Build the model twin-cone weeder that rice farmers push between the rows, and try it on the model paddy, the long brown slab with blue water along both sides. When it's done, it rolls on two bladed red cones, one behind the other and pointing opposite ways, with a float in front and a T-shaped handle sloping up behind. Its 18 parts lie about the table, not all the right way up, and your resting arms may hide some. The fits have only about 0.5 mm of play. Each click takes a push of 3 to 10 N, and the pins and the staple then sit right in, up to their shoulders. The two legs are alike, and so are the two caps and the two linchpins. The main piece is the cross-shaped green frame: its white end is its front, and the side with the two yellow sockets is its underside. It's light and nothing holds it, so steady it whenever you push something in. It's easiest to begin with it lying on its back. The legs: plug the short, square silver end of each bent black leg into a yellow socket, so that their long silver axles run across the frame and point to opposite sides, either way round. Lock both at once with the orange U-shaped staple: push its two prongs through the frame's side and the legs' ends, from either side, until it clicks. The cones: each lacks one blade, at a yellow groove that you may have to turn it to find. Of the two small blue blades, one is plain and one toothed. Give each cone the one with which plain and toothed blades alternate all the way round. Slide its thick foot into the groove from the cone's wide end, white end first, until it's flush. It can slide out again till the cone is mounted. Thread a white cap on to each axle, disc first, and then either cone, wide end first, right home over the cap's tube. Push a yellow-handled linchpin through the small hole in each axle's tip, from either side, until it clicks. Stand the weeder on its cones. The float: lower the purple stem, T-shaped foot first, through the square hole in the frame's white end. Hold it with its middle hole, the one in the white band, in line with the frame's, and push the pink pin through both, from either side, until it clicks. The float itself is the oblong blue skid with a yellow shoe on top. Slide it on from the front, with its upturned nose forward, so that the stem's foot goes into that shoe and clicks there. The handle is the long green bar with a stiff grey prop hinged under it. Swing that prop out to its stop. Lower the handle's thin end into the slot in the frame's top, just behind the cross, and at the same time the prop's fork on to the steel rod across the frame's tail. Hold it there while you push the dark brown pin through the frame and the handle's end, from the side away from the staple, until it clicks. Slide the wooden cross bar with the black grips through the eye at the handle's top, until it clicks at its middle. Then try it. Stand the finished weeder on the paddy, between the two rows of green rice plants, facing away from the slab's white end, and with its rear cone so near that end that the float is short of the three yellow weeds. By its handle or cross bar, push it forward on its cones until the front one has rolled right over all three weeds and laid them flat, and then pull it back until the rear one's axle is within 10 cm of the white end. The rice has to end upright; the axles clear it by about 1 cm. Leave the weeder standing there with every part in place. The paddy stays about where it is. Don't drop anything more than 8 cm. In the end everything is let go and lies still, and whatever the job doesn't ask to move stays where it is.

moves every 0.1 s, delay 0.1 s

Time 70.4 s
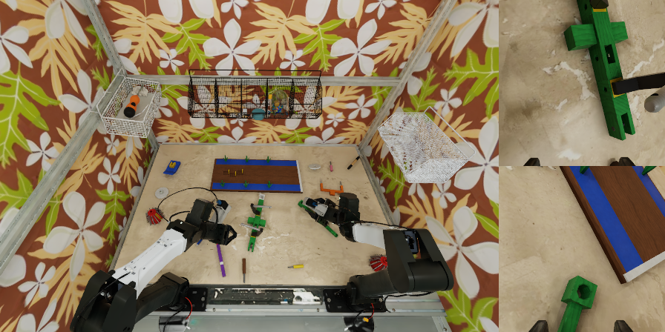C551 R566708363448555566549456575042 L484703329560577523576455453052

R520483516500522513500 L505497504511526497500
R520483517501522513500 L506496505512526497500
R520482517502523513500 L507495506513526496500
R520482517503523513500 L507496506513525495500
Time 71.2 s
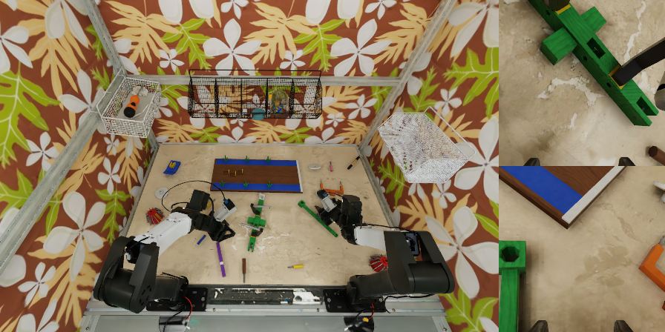C551 R580710367475558577584473547042 L484708334568572509547466418052

R521484518506524514500 L511494509516523489500
R521486518507524514500 L512493510517521488500
R522487518507524514500 L512493512517520487500
R521486518509523515500 L513493512518519487500
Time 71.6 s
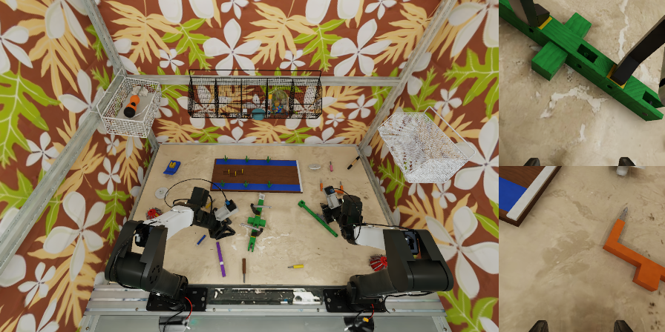C551 R587712369490559580595480526042 L485709337574567504528475407052

R521484518510522514500 L513493513518518487500
R519483518511520513500 L514492512516516487500
R515482518511517512500 L513492511514513488500
R511482517511514510500 L512491510512511489500
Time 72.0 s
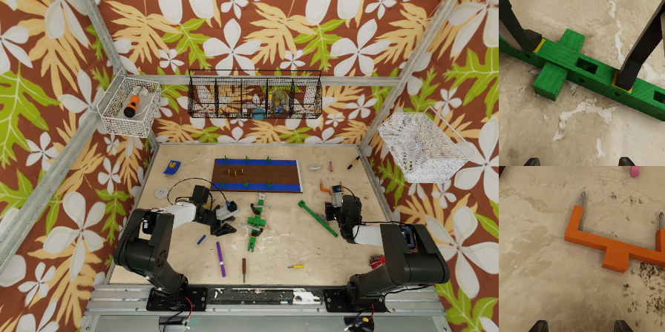C551 R593713370503558581599488505042 L488710341579561502513487402052

R509481518511511509500 L512491508510509490500
R508479518512510508500 L512491508508508490500
R507479519512509508500 L512492507507507491500
R506478520512509508500 L512492506507507491500
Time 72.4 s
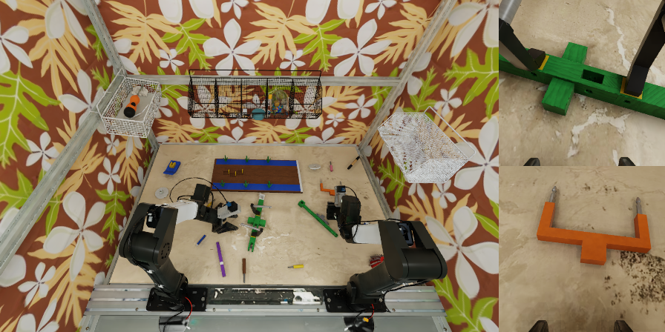C551 R596714370510558580599492493042 L490711343582557502506495400052

R505478520512507507500 L511492505506506492500
R502476520512504506500 L509491503504505492500
R500475520512502505500 L507491501502504493500
R498475520512500505500 L506492499501503494500
